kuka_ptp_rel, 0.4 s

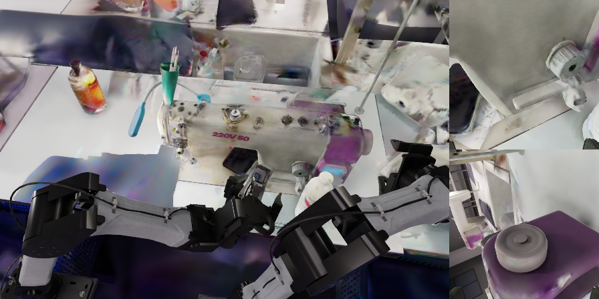R joints -58 106 89 -45 -54 42, 339 -523 206, 84 18 -52, -53 3 -85, 92. L joints -71 120 75 15 -43 -20, 279 -246 120, 85 -39 -36, -42 -91 -1, 91. Camera -101 -206 809, 57 8 -82, 14 -99 0

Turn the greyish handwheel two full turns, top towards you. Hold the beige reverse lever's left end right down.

R: PTP_REL {A1 0.03, A2 -0.12, A3 -0.11, A4 0.21, A5 0.14, A6 0.08}
R: GRIP(92.2)
L: GRIP(92.2)
